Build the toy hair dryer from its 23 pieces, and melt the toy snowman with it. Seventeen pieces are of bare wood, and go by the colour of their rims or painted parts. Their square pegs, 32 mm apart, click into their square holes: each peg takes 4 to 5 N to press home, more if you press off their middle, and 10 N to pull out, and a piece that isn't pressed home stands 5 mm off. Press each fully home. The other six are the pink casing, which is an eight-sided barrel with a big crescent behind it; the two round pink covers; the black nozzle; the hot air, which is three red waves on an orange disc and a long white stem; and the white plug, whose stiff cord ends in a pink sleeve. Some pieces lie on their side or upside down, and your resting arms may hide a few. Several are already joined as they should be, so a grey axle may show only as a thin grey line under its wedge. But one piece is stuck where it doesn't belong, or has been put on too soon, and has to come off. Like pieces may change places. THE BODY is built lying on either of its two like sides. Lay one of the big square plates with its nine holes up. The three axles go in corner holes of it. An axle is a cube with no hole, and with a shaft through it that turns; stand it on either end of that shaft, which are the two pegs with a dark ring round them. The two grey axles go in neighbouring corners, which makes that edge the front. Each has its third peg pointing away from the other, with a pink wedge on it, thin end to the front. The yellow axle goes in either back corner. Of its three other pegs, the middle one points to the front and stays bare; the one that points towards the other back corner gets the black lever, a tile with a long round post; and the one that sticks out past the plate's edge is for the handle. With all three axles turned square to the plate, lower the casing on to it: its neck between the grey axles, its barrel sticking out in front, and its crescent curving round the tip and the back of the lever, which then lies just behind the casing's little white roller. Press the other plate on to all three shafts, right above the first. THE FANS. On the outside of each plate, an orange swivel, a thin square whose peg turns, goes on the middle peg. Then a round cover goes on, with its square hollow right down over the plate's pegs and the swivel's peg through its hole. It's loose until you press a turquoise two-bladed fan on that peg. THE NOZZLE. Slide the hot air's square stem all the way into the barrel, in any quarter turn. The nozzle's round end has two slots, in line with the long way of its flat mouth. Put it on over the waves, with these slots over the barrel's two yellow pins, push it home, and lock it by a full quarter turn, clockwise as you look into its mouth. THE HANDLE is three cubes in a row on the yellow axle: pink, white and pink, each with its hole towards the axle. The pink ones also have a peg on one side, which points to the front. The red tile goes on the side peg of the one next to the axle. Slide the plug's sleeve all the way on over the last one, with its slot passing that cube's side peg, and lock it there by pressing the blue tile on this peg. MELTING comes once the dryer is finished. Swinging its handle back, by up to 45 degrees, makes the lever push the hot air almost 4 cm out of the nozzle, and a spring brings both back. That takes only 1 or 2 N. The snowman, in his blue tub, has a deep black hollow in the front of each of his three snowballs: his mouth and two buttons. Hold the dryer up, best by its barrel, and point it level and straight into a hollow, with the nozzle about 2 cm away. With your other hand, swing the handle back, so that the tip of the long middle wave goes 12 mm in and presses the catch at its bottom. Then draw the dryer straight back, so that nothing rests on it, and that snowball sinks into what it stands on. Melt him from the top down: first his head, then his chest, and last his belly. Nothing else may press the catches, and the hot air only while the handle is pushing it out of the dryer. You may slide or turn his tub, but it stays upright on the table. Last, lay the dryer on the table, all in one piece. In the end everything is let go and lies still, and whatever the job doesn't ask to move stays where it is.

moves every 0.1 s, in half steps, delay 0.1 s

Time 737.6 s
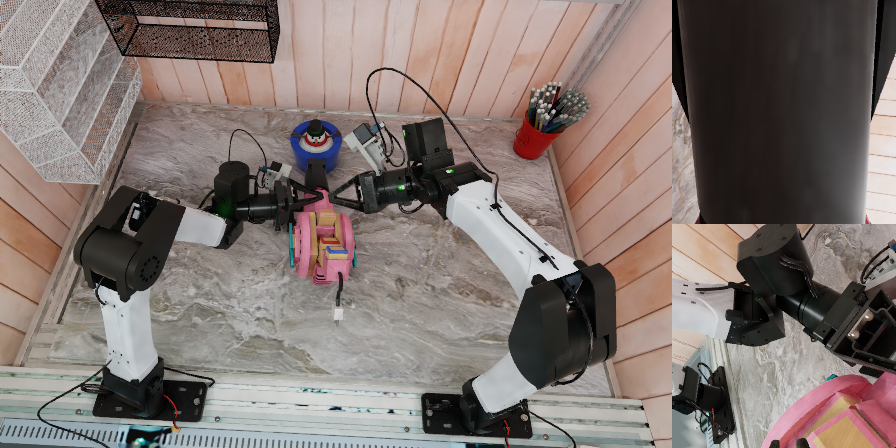C560 R500653354409540510537567564007 L494686372597518517517402507060

hold
hold
hold
hold
hold
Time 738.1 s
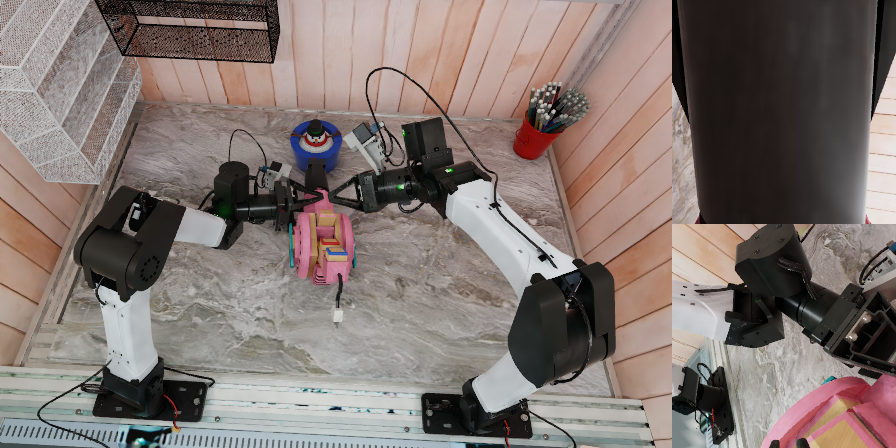C560 R500653354409540510537567564007 L494686372597518517517402505060

hold
hold
hold
hold
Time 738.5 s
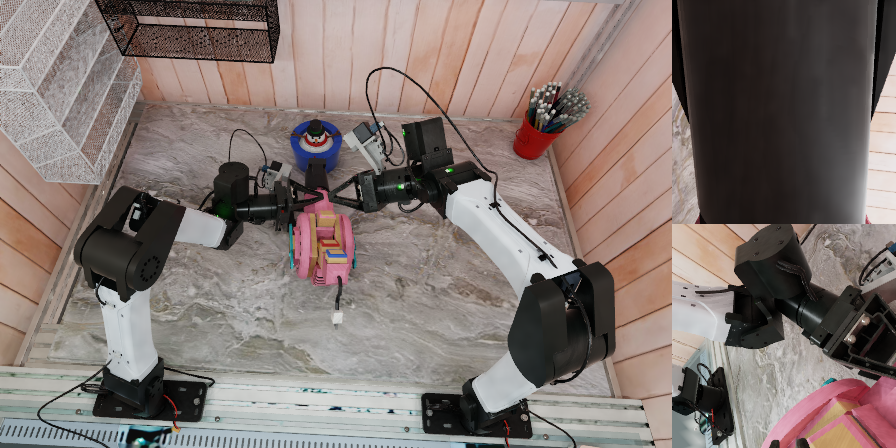C560 R500653354409540510537567564007 L494686372597517517517402504060

hold
R512496498
R524492498
R552482493
R572476483497502496500
R588486471496506487500 L495502497497500507490
